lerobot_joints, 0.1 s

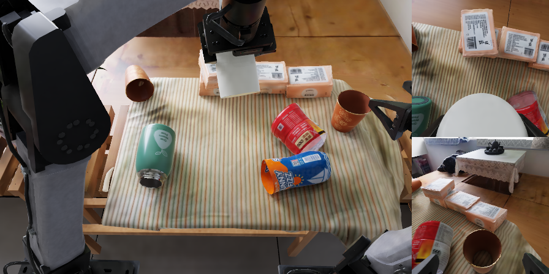R joints -50 85 45 -21 -72 -60, 311 -343 163, 83 50 -26, 52 -86 -1, 92. L joints -44 114 119 -75 -19 -52, 358 -40 219, 45 3 -89, 18 -98 6, 72. Camera -82 -7 562, 59 3 -81, 3 -100 -2
{"right_j1.pos": -49.9, "right_j2.pos": 85.2, "right_j3.pos": 45.5, "right_j4.pos": -21.1, "right_j5.pos": -72.1, "right_j6.pos": -59.8, "right_grip.pos": 100, "left_j1.pos": -44.4, "left_j2.pos": 113.8, "left_j3.pos": 118.5, "left_j4.pos": -75.3, "left_j5.pos": -18.8, "left_j6.pos": -52.4, "left_grip.pos": 79}

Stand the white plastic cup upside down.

{"right_j1.pos": -49.9, "right_j2.pos": 85.2, "right_j3.pos": 45.5, "right_j4.pos": -21.1, "right_j5.pos": -72.1, "right_j6.pos": -59.8, "right_grip.pos": 99, "left_j1.pos": -46.7, "left_j2.pos": 107.3, "left_j3.pos": 109.3, "left_j4.pos": -60.5, "left_j5.pos": -32.8, "left_j6.pos": -46.1, "left_grip.pos": 75}
